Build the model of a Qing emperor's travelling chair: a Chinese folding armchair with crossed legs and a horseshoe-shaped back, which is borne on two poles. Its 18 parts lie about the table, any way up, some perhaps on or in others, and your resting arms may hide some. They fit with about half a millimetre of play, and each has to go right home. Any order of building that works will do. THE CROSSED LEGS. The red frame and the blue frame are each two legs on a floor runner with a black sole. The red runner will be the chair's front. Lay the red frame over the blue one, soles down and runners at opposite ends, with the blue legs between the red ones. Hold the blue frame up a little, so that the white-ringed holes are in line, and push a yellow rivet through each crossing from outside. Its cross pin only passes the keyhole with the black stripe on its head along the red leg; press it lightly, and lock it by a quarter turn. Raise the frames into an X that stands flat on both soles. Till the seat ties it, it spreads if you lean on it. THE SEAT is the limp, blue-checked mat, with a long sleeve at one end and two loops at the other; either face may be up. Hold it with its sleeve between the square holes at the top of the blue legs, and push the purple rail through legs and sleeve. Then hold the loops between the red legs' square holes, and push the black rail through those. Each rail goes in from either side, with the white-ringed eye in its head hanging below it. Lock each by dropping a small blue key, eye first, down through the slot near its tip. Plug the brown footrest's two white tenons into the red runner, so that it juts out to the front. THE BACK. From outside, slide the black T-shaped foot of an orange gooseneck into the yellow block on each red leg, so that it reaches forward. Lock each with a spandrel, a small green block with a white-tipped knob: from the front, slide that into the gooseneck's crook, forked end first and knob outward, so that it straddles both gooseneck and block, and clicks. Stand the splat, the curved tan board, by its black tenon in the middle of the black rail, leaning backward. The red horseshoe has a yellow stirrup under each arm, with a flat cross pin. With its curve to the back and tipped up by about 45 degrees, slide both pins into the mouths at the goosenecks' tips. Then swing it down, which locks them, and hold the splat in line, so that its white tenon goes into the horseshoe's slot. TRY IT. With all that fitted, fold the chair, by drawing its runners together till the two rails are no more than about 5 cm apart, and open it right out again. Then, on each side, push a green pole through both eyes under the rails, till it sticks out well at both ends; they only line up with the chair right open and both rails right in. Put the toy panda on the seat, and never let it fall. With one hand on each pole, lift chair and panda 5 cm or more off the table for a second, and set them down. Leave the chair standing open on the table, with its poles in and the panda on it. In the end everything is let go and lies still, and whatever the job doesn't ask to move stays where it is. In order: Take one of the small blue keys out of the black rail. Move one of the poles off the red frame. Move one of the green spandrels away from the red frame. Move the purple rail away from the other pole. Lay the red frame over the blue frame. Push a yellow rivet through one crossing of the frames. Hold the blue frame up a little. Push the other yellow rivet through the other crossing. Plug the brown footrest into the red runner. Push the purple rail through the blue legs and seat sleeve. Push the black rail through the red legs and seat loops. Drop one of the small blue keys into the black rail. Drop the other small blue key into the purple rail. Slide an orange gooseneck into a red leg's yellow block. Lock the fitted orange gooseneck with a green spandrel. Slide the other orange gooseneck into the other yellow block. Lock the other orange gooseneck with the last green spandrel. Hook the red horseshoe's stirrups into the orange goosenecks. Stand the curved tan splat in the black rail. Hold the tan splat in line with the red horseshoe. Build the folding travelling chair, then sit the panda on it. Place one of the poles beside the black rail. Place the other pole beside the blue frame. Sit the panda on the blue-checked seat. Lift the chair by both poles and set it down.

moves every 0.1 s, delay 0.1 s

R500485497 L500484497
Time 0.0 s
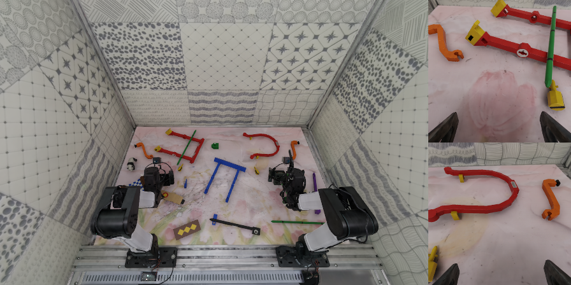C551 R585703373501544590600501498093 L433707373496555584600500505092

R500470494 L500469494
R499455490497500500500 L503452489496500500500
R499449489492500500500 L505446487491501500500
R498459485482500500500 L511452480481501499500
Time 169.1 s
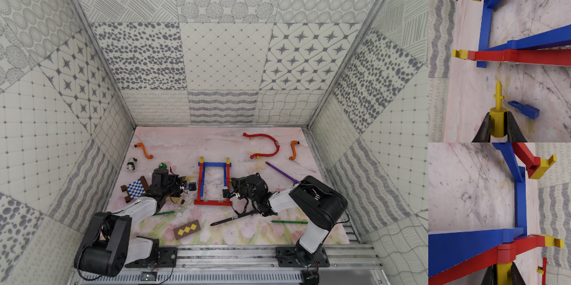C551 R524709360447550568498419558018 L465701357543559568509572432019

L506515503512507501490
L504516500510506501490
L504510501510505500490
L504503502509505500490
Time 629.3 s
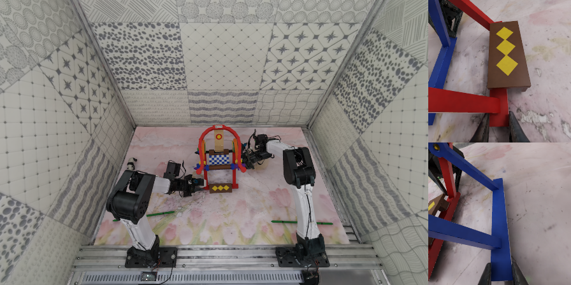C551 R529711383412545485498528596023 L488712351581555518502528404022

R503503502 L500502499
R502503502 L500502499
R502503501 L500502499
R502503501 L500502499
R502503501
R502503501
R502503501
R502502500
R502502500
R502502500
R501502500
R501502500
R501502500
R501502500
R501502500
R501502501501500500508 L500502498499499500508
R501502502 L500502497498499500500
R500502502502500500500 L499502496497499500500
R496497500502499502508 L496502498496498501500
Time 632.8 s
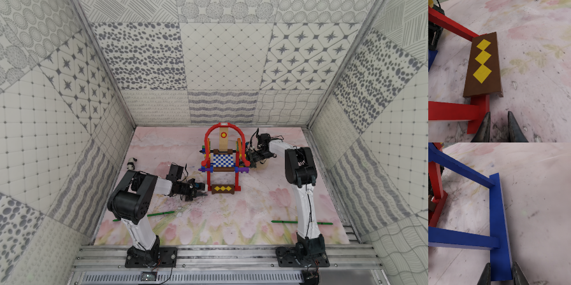C551 R533713387413548490504528596024 L491711344585552507494523403020

R497500498 L500499503
R497500498 L500499503
R497500498 L500499503
R497500498500499500516 L490494501502500500508
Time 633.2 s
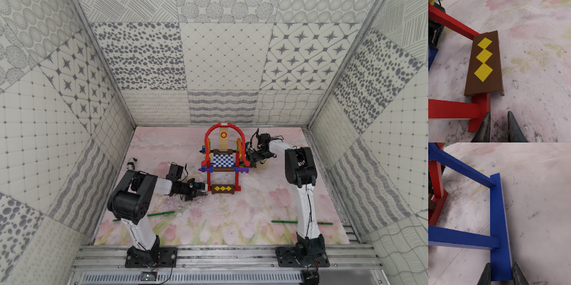C551 R533713387413548490503527596024 L491711344585552507494522403020

R498500499499500500516 L479490499
R508494499498500501510 L470486497
R517488500 L469482491501502499514
R514488499497500502500 L483485486500504498500
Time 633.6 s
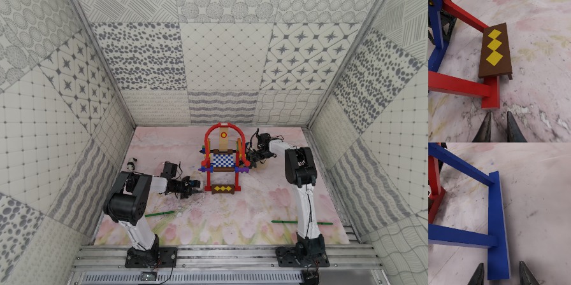C551 R533713387414549490503524597039 L484710347584553512498525403021

R518487498497501502500 L487486482498506497494
R516488495496500502500 L489487481498506496486
R515487494496499502500 L487484484498505496492
R511487496496499502500 L493485485499504495500
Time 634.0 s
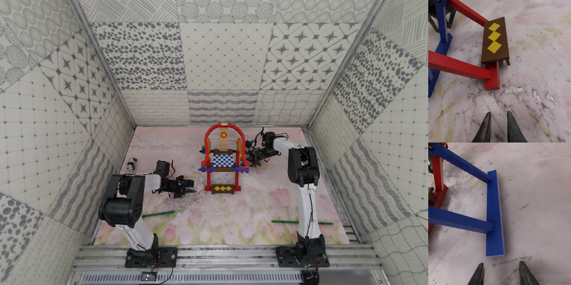C551 R539711389413549491503523597039 L477708347582555512497525403019

R510492494495500502500 L500487485499505495500
R509496492494500502500 L505489486499504494500
R509497492495500502500 L505490488499503495500
R509496494495500502500 L505490490499503494500
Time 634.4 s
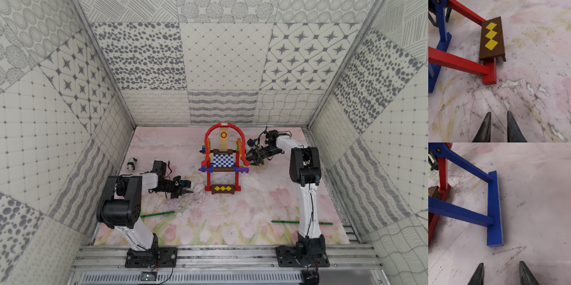C551 R543709389413549491503523597039 L475707345582556510495525403019

R509495495496500502500 L505490491499502494500
R508494495496500502500 L505492492498502495500
R507495494495500502500 L503495494499501497500
R504496494495500502500 L502498495
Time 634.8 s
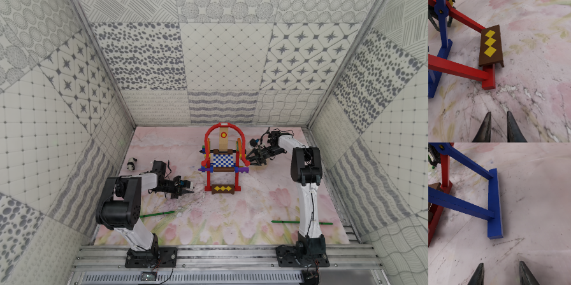C551 R546708389413549491503523597039 L475704344585552509495525403019

R502496494495501502500 L501501497
R500496494495501502500 L500502497
R500496494495501502500 L500502498
R500496494495501502500 L500502499
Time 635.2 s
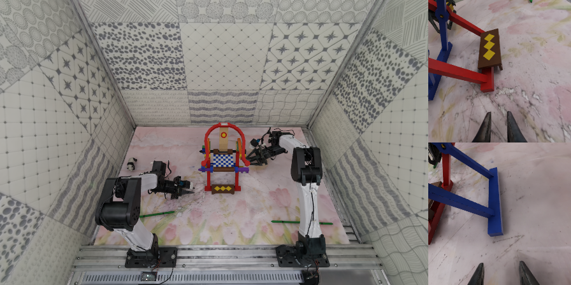C551 R547708389413549490502523597039 L476704343585551508495525403019

R500496494496501502500
R500496495496501502500
R499496496497501502500
R499496497
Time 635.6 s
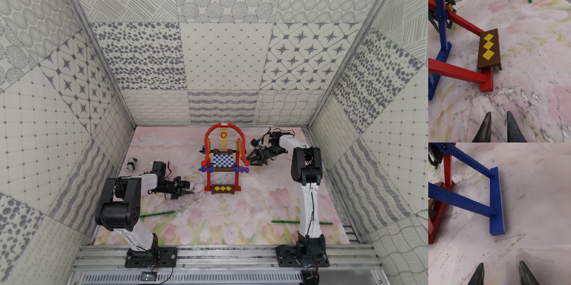C551 R547709388413549490502525597039 L476704343585551508495525403019

R498496498
R498496499
R499496501
R499496501
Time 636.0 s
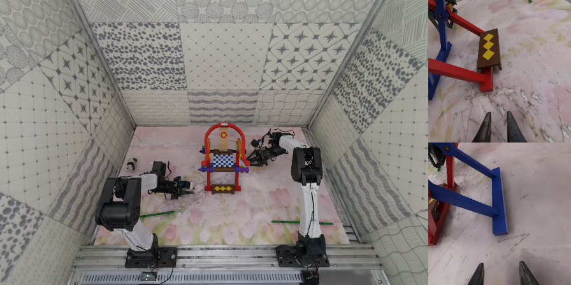C551 R547709387413548489502527596039 L476704343585551508495525403019

R500496502
R500496502
R500497502
R500497502
R500497502
R500497502
R510477502501500499496
R519457503
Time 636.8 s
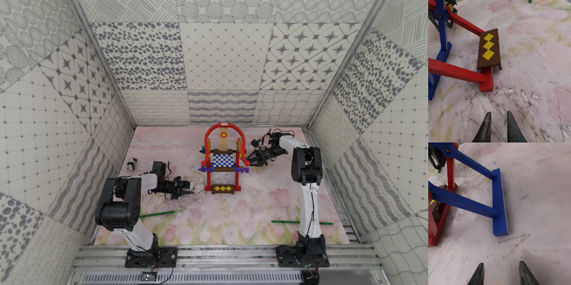C551 R547708387412547489503528596039 L476704343585551508495525403019

R527444494501498496500
R531441480499497493500
R525460460496494489500
R519479449494493485500
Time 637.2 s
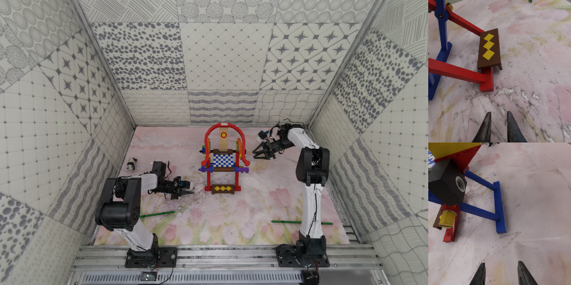C551 R554694389413548492505525597036 L476704343585551508495525403019

R516496445493492483500
R516505446493492482500
R516507449495491481500
R516507450495491481500
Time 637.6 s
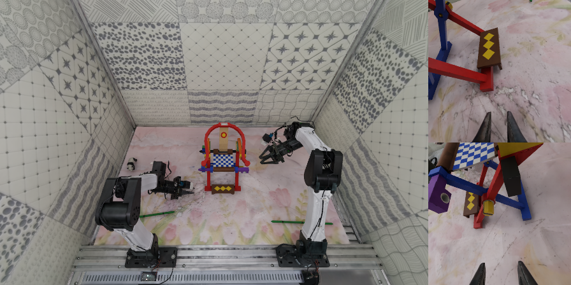C551 R559686373420558485505530595036 L476704343585552508494525403019

R517505451496491481500
R516505450496491481500
R516505449496491481500
R516505449495491481500
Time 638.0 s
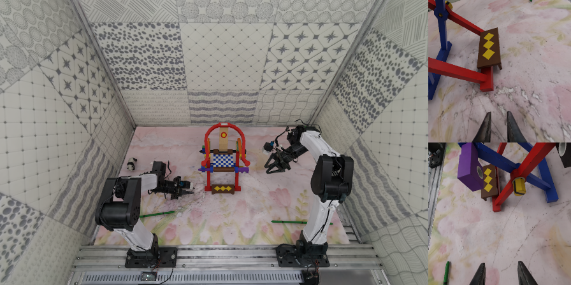C551 R563685361429568480504532595036 L476704343585552508494525403019

R516505450495492481500
R517505450494492481500
R517506449494492480500
R517505449494492479500
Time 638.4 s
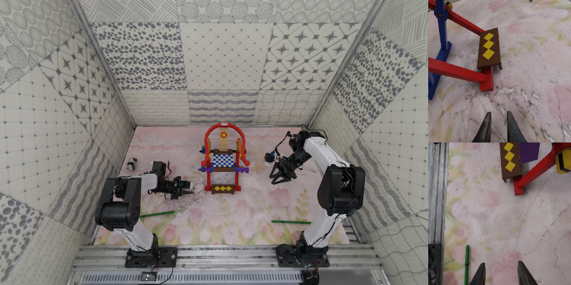C551 R566683344443578475503533594036 L476704343585552508494525403019

R517505451494493479500
R516509454495493477500
R516514456496492474500
R514520461498492472500
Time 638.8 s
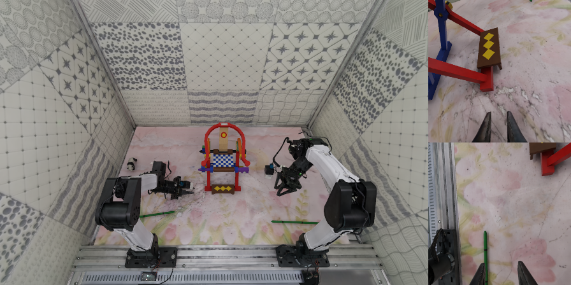C551 R569683330459586471503534594036 L476704343585552508494525403019

R514523469500493471500
R513526478503494470500
R512528484504495470500
R511529489509496471500
